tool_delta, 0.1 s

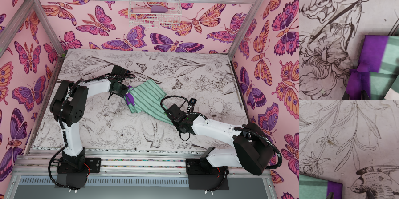R 207 862 421, 27 74 62, 91 1 -42, 31. L -146 897 604, 11 89 44, 86 14 -49, 11. Camera 926, 2 86 52, 100 -2 0

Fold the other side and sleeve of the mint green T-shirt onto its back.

R487504483499480498501 L500500500500500500489
